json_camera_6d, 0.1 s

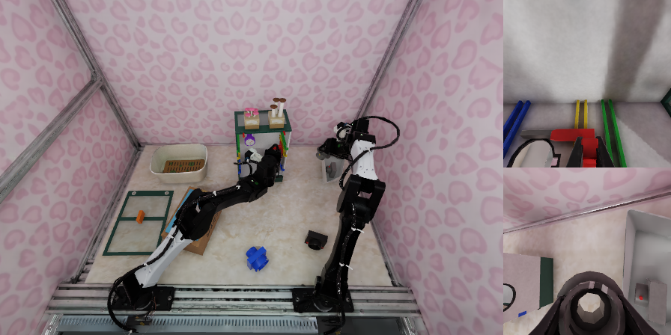R 336 -78 1009, -35 2 94, 90 26 33, 51. L 102 -86 962, 24 -74 63, 1 -65 -76, 13. Camera 880, 0 -64 -77
{"right": {"position": [0.336, -0.078, 1.009], "rotation": [0.241, -0.964, 0.109, 0.904, 0.264, 0.335], "gripper": 0.051}, "left": {"position": [0.102, -0.086, 0.962], "rotation": [-0.972, -0.188, 0.142, 0.013, -0.646, -0.764], "gripper": 0.013}}

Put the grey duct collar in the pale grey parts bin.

{"right": {"position": [0.370, -0.096, 1.020], "rotation": [0.048, -0.998, -0.033, 0.981, 0.041, 0.187], "gripper": 0.010}, "left": {"position": [0.102, -0.086, 0.963], "rotation": [-0.972, -0.188, 0.140, 0.014, -0.645, -0.764], "gripper": 0.000}}
